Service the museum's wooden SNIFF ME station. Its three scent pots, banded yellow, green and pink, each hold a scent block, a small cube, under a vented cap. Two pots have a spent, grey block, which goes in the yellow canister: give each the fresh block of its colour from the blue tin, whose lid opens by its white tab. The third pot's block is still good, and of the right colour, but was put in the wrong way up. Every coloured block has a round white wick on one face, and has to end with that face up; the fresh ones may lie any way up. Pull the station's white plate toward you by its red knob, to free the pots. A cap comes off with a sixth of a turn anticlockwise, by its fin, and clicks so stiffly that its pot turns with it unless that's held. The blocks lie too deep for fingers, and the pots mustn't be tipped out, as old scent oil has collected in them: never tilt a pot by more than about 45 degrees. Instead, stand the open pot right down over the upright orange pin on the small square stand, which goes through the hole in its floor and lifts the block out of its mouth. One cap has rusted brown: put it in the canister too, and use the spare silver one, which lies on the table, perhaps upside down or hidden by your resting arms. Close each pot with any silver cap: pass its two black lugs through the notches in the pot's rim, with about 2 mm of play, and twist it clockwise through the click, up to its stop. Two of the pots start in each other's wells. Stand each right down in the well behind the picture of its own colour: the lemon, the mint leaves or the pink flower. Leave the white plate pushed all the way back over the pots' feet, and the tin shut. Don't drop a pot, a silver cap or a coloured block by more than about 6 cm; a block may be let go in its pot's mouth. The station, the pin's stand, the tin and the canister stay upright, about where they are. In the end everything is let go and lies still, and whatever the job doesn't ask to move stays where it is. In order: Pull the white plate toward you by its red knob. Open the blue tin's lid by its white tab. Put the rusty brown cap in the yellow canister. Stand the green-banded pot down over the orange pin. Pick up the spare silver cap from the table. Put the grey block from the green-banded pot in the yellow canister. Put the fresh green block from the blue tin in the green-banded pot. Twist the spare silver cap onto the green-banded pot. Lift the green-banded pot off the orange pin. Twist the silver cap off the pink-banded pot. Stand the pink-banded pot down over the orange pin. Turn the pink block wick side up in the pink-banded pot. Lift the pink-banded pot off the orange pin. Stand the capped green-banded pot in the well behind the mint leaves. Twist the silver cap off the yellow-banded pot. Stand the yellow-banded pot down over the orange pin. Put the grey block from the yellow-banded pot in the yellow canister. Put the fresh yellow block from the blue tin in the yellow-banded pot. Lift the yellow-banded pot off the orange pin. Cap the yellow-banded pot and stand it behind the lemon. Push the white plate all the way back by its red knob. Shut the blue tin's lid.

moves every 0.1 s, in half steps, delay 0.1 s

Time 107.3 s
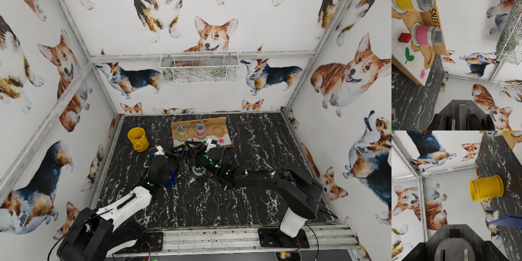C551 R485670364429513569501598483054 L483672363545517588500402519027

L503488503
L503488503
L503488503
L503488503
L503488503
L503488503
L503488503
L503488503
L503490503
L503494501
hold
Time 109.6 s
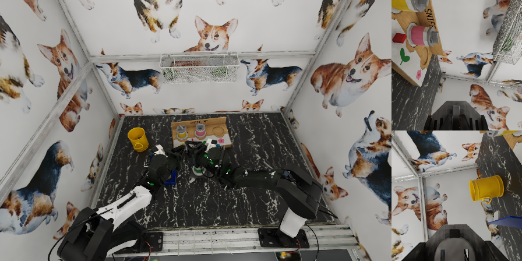C551 R485670364429513569501598483054 L483670364545515588499402517008

R500500500500500500532
R500500500500500500521
hold
hold
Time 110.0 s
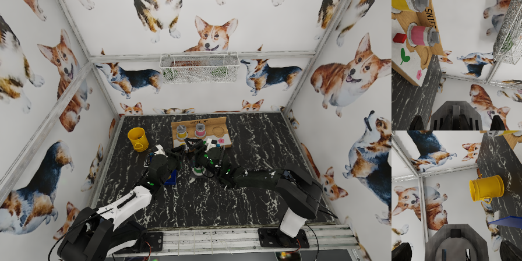C551 R485670364429513569501598483084 L483670364545515588499402518008

hold
hold
hold
hold
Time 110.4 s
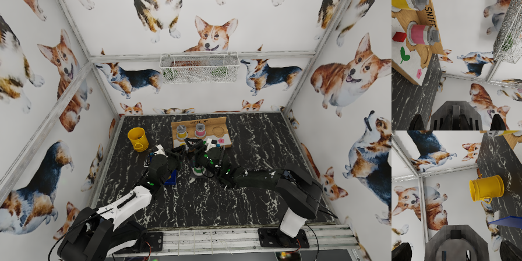C551 R485670364429513569501598483084 L484670364546515587499402518008

hold
R513500483503496497500 L489506491500508506493
R529498465504492494500 L478514484500516513493
R552498441517478486500 L452516476505520528493
R568490423527466479500 L439518467509522541493
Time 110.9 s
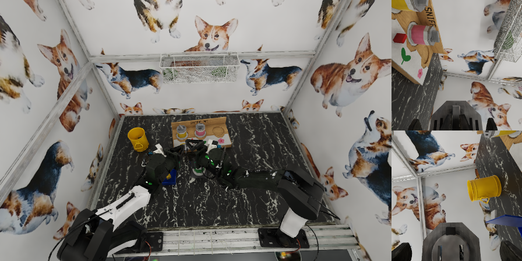C551 R487671362428514568503598483084 L481670364548516586502401517008

R554496434542452467500 L454524456517530558493
R536510455553444457500 L478532451519538572493
R514536466559438447500 L497536446522546581493
R505556465558432439500 L502534447523548585493
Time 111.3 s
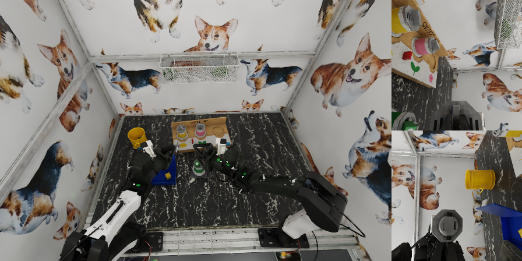C551 R497669357419513557517598502084 L472668360553518583527404504008

R503558463559428437500 L501518451529548587493
R503556465557428437500 L499506452532548586493
R501546470560426440500 L497504453535548588493
R503544470561426442500 L495508451533546588493
